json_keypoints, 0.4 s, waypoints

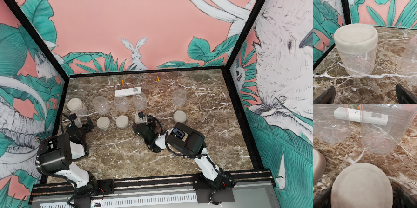R 362 54 15, 84 28 -46, 32 -95 2, 90. L 368 405 66, 91 24 -33, 26 -97 1, 89. Camera -82 -28 992, 49 -1 -87, -6 -100 -2
{"right": {"points": [261.2, 20.1, 70.1, 344.4, 105.7, 14.0, 380.0, 2.0, 15.7]}, "left": {"points": [258.2, 376.6, 106.1, 381.6, 352.5, 66.5, 353.5, 458.2, 65.7]}}

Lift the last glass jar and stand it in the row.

{"right": {"points": [220.2, 7.7, 197.5, 305.0, 92.7, 142.4, 339.5, -12.3, 144.6]}, "left": {"points": [264.4, 381.4, 111.4, 391.2, 361.2, 80.4, 360.0, 467.2, 80.4]}}
